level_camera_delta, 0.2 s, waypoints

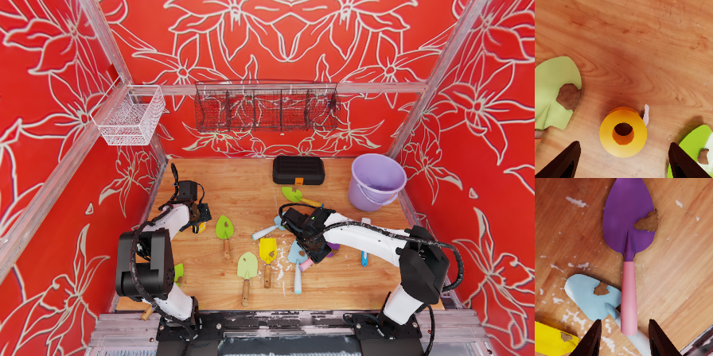R 155 799 339, 14 98 13, 60 2 -80, 44. L -286 821 486, -16 90 40, 93 0 36, 78. Camera 894, 0 77 64, 100 0 0

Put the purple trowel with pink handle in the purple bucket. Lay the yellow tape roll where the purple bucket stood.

R489506488496499503501 L500500500500500500501
